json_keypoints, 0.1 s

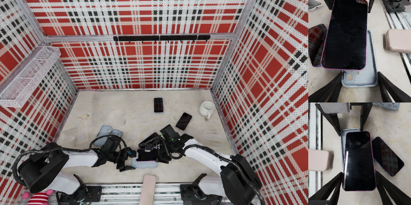R 177 -89 72, 7 51 -86, 100 -5 5, 71. L 157 47 13, 0 -76 -65, -100 0 0, 75. Camera -119 -69 881, 64 -1 -77, -1 -100 0
{"right": {"points": [168.4, -150.4, 175.0, 131.2, -87.1, 69.7, 222.2, -91.7, 74.3]}, "left": {"points": [156.9, 138.2, 91.8, 109.3, 47.2, 13.7, 204.0, 47.3, 13.3]}}

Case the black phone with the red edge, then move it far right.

{"right": {"points": [161.7, -150.8, 168.4, 121.6, -86.7, 67.0, 201.6, -89.2, 65.4]}, "left": {"points": [156.9, 138.2, 91.9, 111.9, 47.1, 13.8, 201.7, 47.2, 13.6]}}
